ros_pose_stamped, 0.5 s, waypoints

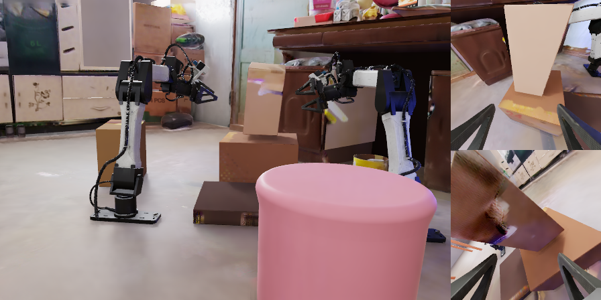R 440 -137 340, 21 94 -28, 71 -34 -62, 94. L 434 204 349, 28 -93 -22, -96 -25 -15, 94. Camera -1049 4 439, 98 10 -20, 10 -99 2
right_pose: {position: {x: 0.4399, y: -0.1370, z: 0.3404}, orientation: {x: -0.758, y: -0.255, z: -0.310, w: 0.513}}
right_gripper: {position: 0.0940}
left_pose: {position: {x: 0.4335, y: 0.2037, z: 0.3486}, orientation: {x: 0.589, y: -0.514, z: 0.529, w: 0.331}}
left_gripper: {position: 0.0940}

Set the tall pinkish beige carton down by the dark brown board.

right_pose: {position: {x: 0.4616, y: -0.0949, z: 0.3788}, orientation: {x: -0.640, y: -0.351, z: -0.337, w: 0.595}}
left_pose: {position: {x: 0.4688, y: 0.1174, z: 0.3842}, orientation: {x: 0.270, y: -0.651, z: 0.647, w: 0.292}}
